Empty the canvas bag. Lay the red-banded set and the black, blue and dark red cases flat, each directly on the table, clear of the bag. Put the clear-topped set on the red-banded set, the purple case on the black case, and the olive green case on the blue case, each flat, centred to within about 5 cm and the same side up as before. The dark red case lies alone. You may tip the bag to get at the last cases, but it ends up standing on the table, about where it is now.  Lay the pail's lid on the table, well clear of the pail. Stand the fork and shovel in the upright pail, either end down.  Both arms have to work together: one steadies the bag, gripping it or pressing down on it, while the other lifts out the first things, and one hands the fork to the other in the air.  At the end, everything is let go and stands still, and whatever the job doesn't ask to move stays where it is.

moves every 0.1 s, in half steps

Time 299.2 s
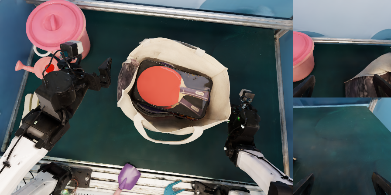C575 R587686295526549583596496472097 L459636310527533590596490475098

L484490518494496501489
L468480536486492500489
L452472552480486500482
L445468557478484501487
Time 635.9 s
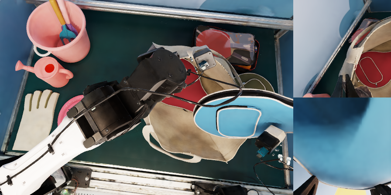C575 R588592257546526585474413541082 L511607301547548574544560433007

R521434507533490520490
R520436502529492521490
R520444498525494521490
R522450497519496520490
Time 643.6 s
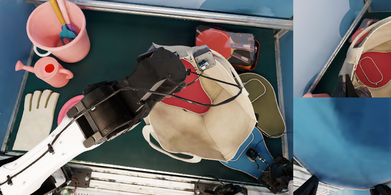C575 R618693223525596490566491575081 L511608301547548574545559433007

R465524478488494516517
R465522476488494516517
R465522476488494516515
R463520476486494516500
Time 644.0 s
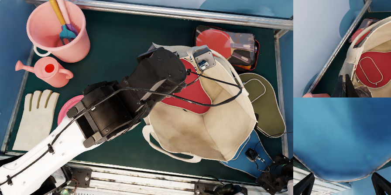C575 R617695223525596489566492575096 L511608301547548574545559433007

R467516478488494514500
R476510483491496511500
R480506486493496509500
R482504486493498507500
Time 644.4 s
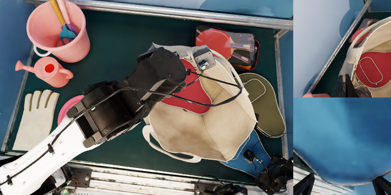C575 R616696222523597488565495576096 L511608301547548574545559433007

R484504488493498507500
R485504490495498507500
R487504490495500505500
R487504490495500505500
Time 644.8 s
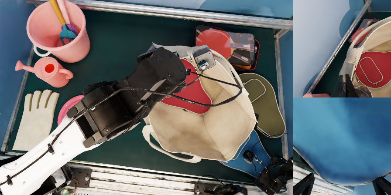C575 R615696221522597487564495576097 L511608301547548574545559433007

R487504492497500504500
R487504492497500504500
R487504492497500506500
R489504493497500506500
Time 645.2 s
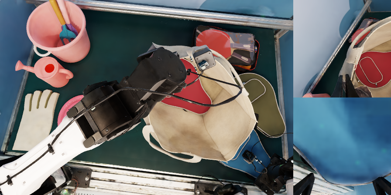C575 R615696221522596486564496577097 L511608301547548574545559433007

R489504493497500506500
R489504493
R489504493
R491502495
R491502495
R491502495
R491502495
R494502497
R494504497
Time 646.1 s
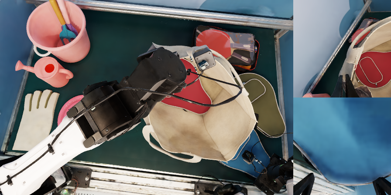C575 R615695221521597486564497577097 L511608301547548574545559433007

R494502499
R494502497
R496502497
R496502497
R496502497
R496502497
R496502497
R496502499
R496502499
R498482500500500500500
R500462500
R507434507503502496500
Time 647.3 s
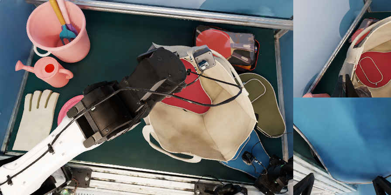C575 R612694219516597482564503577097 L511608301547548574545559433007

R522410517509504489500
R549406550516510480500
R579408587522514469500
R586428610524516467500
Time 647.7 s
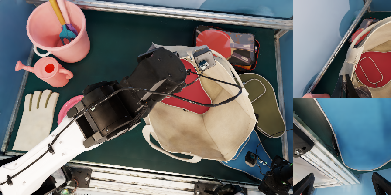C575 R610683220509597477564512576097 L511608301547548574545559433007

R585446618524520469500
R584454623526522469500
R586454628530524468500
R585454633532524468500
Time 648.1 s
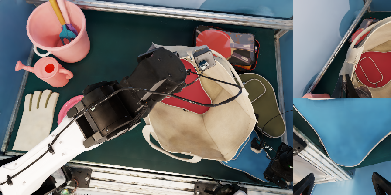C575 R614679231506596473568515572097 L511608301547548574545559433007

R583456637532524468500
R580460639533524470500
R576464642533524470500
R574468642533524472500
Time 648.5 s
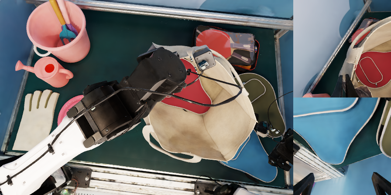C575 R618676244506596472573515567097 L511608301547548574545559433007

R572470642533522474500
R570474641533522474500
R565476637533522476500
R558480614533518476500
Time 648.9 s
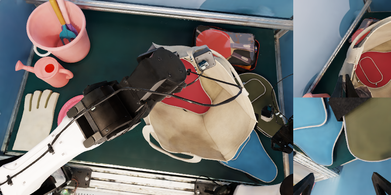C575 R622675256505595470577515562097 L511608301547548574545559433007

R554492596532514478500
R551506584528512478500
R552514578528508478500
R553518572531506476500
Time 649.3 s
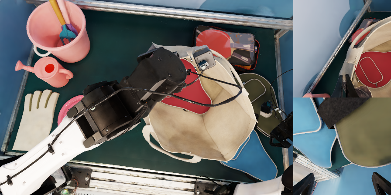C575 R623677259502594467579519558097 L511608301547548574545559433007

R553514568533506474500
R554512566535506474500
R557512570537504471500
R559512569537504471500
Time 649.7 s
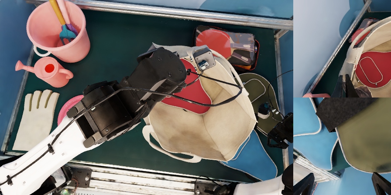C575 R622681257501594465579521558097 L511608301547548574545559433007

R559514571537504471500
R561512571537504471500
R563510571537504471500
R561504571537504471500
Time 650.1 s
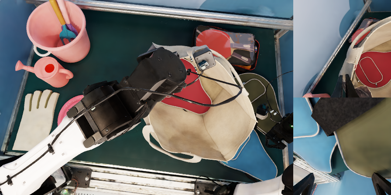C575 R622683257501594466579521558097 L511608301547548574545559433007

R561502571537504471500
R561500571537504471500
R561498571537504471500
R561498571537504471500
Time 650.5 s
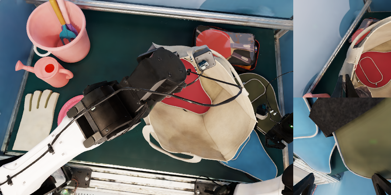C575 R622683257501594466579520558097 L511608301547548574545559433007

R561498569535504472500
R557496570535504474500
R554496566533502474500
R550494562529502476500
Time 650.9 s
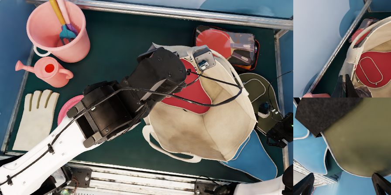C575 R625683260504595471580514558097 L511608301547548574545559433007

R543496555526502479500
R531498542520500485500
R517500526513500490500
R508500513507500495500
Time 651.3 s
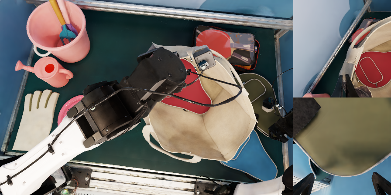C575 R629683265512597480581503559097 L511608301547548574545559433007

R503498506
hold
R496500497
R496502497
R495502495
R496502497
R496502497
R495502495
R495502495
R496502497
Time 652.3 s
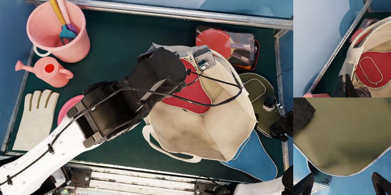C575 R629683266513597481581501558097 L511608301547548574545559433007

R498502496
R498502496
R498502496
R498506496
R498512498
R500516498
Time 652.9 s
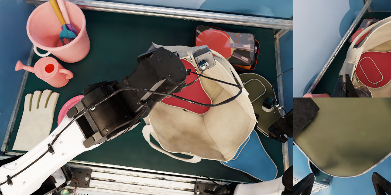C575 R628684265511597480581503558097 L511608301547548574545559433007

R502518502500502500500
R505518505
R507520507
R507526505
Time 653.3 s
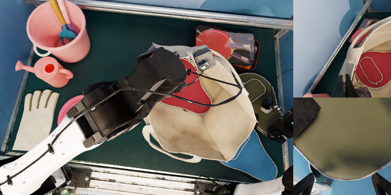C575 R628686264511597480581503558097 L511608301547548574545559433007

R507528505
R507524507
R509526509
R509528509
